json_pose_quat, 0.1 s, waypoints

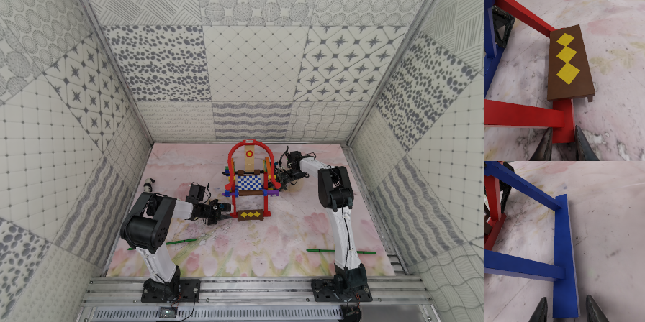R 436 -71 16, -15 87 -48, 97 3 -24, 38. L 284 108 23, 12 -83 -55, -98 0 -22, 23. Camera -118 57 881, 64 -1 -77, 0 -100 0
{"right": {"position": [0.436, -0.071, 0.016], "rotation": [0.432, -0.640, -0.574, -0.273], "gripper": 0.038}, "left": {"position": [0.284, 0.108, 0.023], "rotation": [0.262, 0.584, -0.658, 0.397], "gripper": 0.023}}

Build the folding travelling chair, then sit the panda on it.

{"right": {"position": [0.437, -0.072, 0.018], "rotation": [0.432, -0.638, -0.574, -0.276], "gripper": 0.039}, "left": {"position": [0.283, 0.108, 0.023], "rotation": [0.259, 0.585, -0.660, 0.395], "gripper": 0.021}}
